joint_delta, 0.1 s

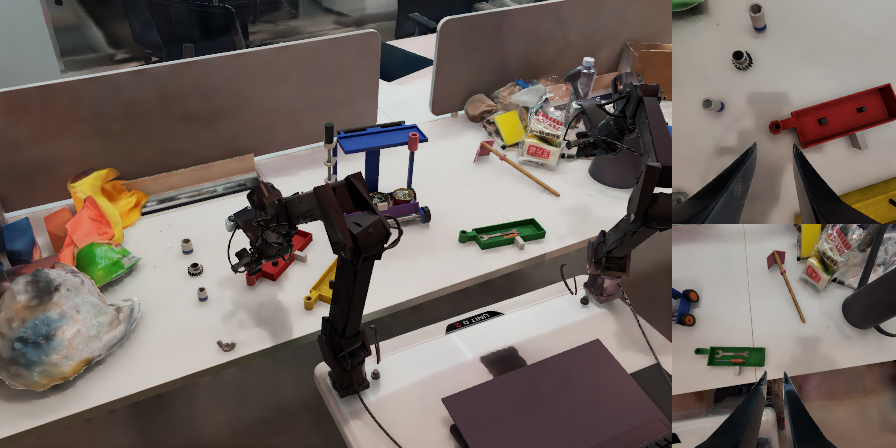R joints -32 52 64 -68 -16 -21, 214 -380 226, 56 -6 -82, -11 -99 0, 17. L joints 9 78 43 -22 -6 -11, 323 376 72, 49 19 -85, 38 -93 2, 38. Camera -663 619 930, 73 -32 -60, -40 -92 0

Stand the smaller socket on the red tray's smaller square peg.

R500500500500500500499 L587480482526580618506
